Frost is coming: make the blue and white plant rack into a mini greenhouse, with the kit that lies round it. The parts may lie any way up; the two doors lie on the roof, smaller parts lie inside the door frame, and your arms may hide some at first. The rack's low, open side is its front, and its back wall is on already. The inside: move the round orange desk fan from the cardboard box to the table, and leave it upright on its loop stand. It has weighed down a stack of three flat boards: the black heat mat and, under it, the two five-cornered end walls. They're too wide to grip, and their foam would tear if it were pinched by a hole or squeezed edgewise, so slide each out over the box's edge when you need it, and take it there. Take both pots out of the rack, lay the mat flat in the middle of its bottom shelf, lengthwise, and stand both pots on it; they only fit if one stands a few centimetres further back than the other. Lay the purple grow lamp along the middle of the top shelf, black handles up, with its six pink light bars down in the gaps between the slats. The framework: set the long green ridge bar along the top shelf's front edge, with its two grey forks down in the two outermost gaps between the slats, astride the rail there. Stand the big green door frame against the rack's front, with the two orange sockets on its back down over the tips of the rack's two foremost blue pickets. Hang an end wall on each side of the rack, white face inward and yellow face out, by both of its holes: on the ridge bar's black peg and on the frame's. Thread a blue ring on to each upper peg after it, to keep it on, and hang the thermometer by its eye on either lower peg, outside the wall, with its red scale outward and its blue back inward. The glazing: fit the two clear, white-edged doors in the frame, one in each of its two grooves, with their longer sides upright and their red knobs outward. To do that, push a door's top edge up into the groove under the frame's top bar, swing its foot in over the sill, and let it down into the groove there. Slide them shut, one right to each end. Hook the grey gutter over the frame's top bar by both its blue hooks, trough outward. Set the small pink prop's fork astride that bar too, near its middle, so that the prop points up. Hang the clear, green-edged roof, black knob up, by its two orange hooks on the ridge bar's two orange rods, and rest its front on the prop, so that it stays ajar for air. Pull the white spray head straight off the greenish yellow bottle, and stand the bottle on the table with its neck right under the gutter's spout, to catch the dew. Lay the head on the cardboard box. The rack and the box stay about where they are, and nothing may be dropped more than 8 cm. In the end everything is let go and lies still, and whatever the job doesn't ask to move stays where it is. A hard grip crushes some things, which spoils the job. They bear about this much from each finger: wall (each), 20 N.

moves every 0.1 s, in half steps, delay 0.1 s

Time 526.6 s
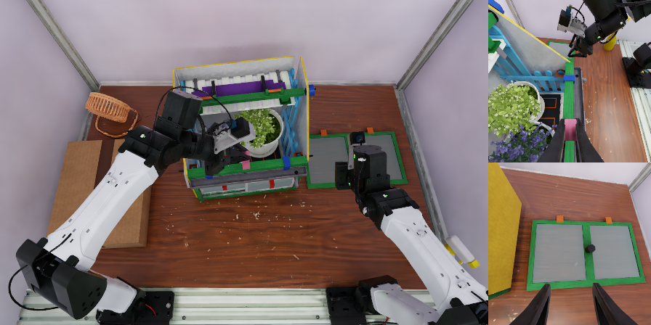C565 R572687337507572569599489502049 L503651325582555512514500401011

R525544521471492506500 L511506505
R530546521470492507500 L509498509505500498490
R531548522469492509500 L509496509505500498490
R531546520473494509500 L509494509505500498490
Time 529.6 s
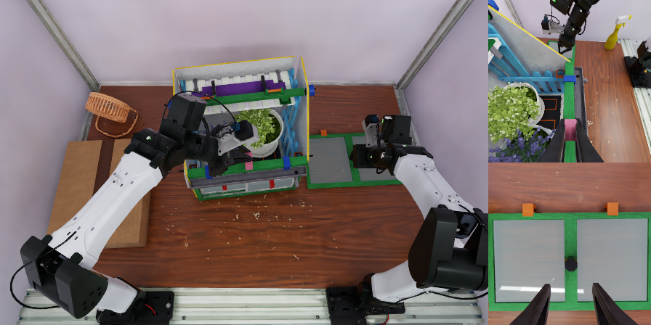C565 R588701351497588547600500505049 L504653325583555512513502401011

L495524506
L496530504
L496528504
L496528504
L496528503
L496530503
L496528504
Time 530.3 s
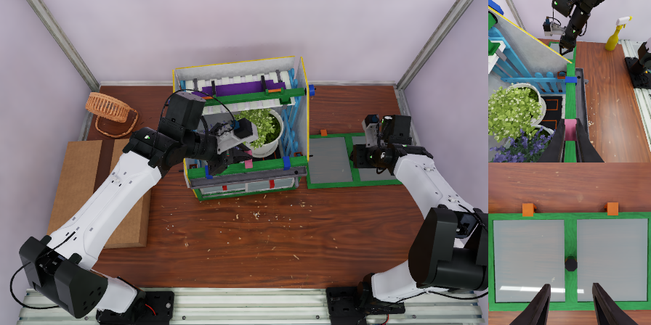C565 R588701351497588547600500505049 L504653326583555513514502401011

L496524503
L500516504
L501512503
L501510503
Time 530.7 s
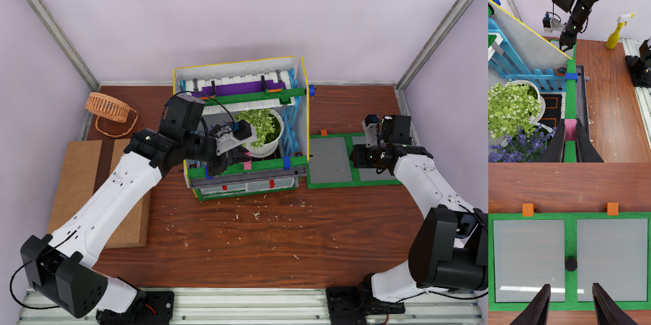C565 R588701351497588547600500505049 L504655326582556512514501401011

L501508503
L502508501
L502504501
hold
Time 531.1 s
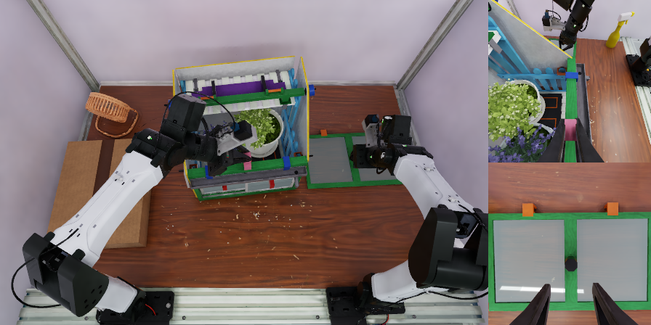C565 R588701351497588547600500505049 L504656326582556512514501401011

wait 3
L504498497
L507498495
L507504495
L504508496
L503514495
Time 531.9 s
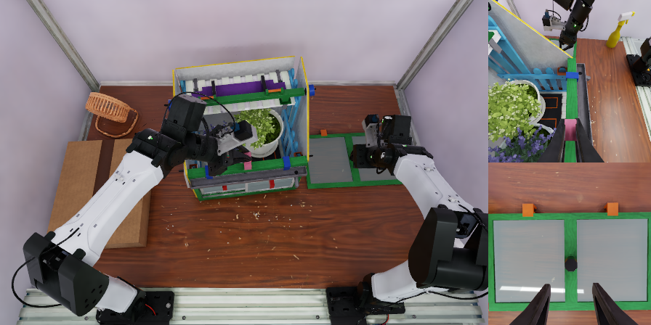C565 R588701351497588547600500505049 L504657326582556512514501401012

L503514495
L503508495
L503500495
L504494497
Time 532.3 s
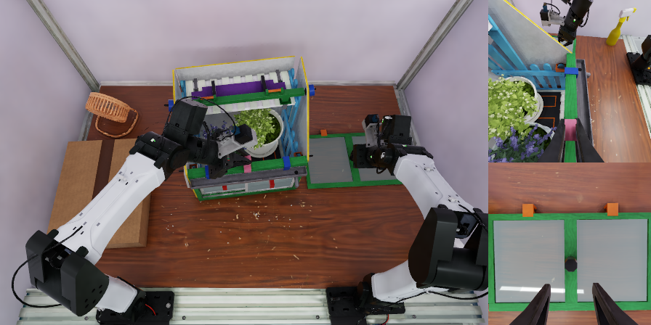C565 R588701351497588547600500505049 L504660326582556511514500401011

L504490497
L503490495
L503490495
L502492496
L502492496
L500492496
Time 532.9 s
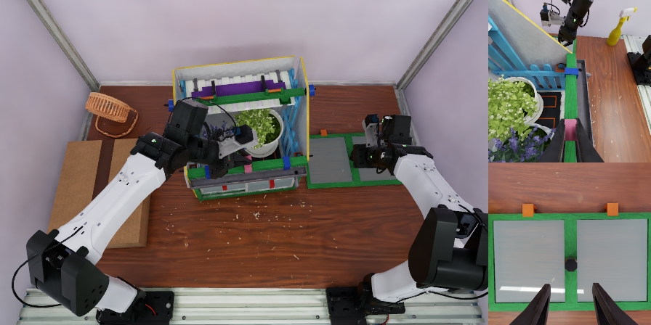C565 R588701351497588547600500505049 L504660326582556512514501401011

L500492496
L499492497
L499496497
hold
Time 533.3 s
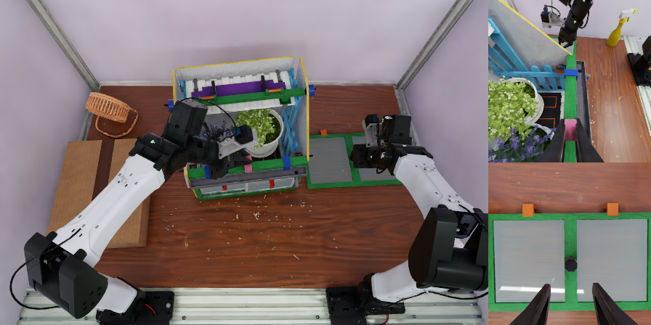C565 R588701351497588547600500505049 L504659326582556512514501401011

L500506500
L500512500
L500514500
L500508500
hold
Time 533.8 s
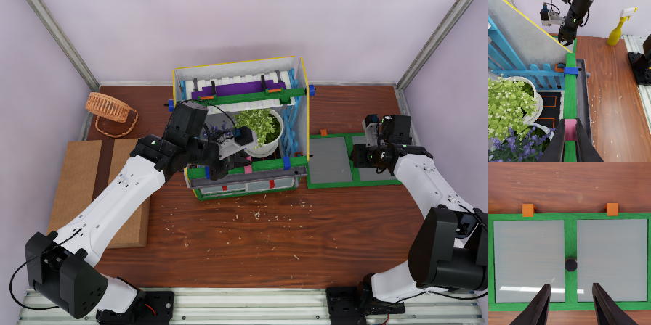C565 R588701351497588547600500505049 L504660326582556512514501401012

hold
hold
L500500500500502500535
L500502500500502500535
L500502500500502500527
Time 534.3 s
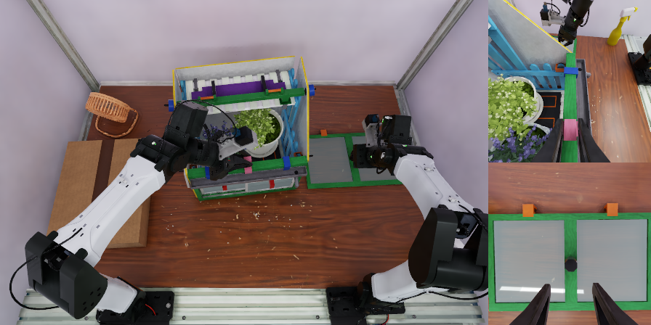C565 R588701351497588547600500505049 L504660326582556512514501401031

hold
hold
hold
hold
hold
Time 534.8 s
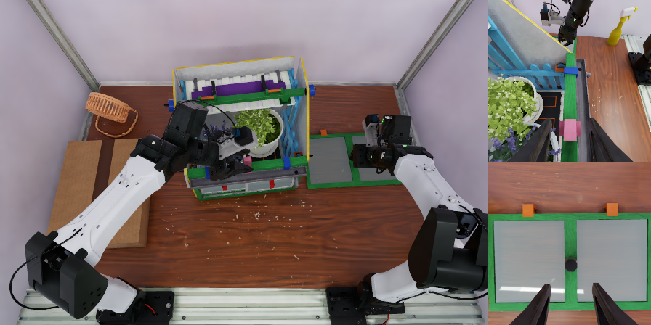C565 R588701351497588547600500505049 L504660326582556512514501401045

hold
hold
hold
R501518521507500499500 L498492490493500501500
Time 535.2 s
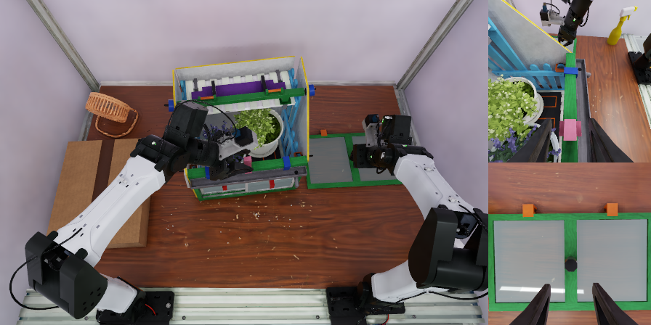C565 R588701351497588547600500505049 L504660326582556512514502401045

R502536541513502500500 L495484484489502504500
R500556540509500500500 L487466485489500504500
R498582526 L481450488492500503500
R496592503488502501500 L471440499496494504500
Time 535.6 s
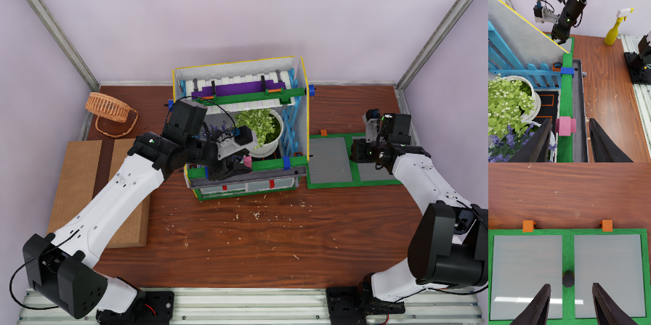C565 R589701357498584554600499505049 L503657324581557510513499401045

R496588496486502502500 L457432510497486505500
R495568491487502500500 L460440505503478504500
R495554487488500501500 L467454495507474504500
R495542484488500501500 L470462488509470504500
